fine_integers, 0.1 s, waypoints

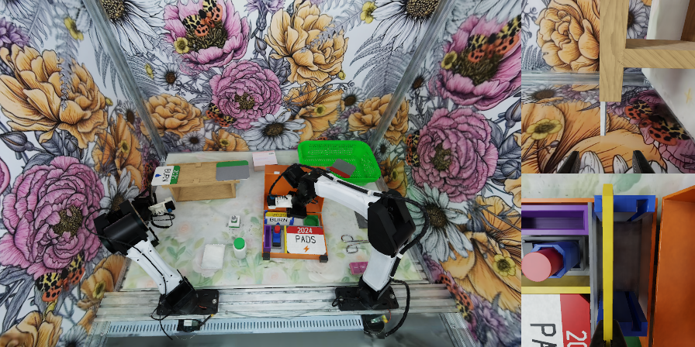R 285 -61 104, 2 26 -97, 100 -7 0, 5. L 390 509 126, 100 2 -3, -3 -3 -100, 41. Camera -155 65 881, 65 -2 -76, -2 -100 0
28545,-6066,10383,-21507,-20140,-2868,453,38978,50927,12568,-12674,11995,-12030,4097

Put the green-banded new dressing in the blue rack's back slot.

28557,-6058,10392,-21529,-20128,-2686,0,39178,50923,12568,-12801,11919,-11986,4200
